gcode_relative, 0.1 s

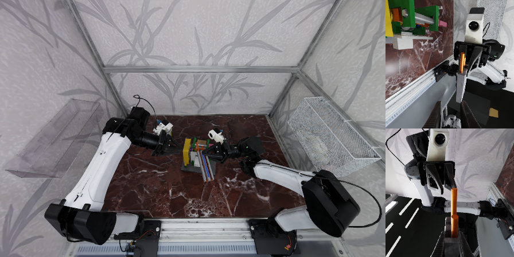R 230 8 302, -15 98 12, 7 13 -99, 16. L 236 115 326, -3 -87 -48, -1 -48 87, 23. Camera -51 61 800, 64 -1 -77, -1 -100 0

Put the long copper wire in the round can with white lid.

T1 G91 G1 X-4.2 Y1.8 Z-1.7 A0.0 B-0.1 C0.5 S0.0
T2 G91 G1 X-0.1 Y-1.5 Z-0.8 A0.0 B0.0 C0.0 S22.4
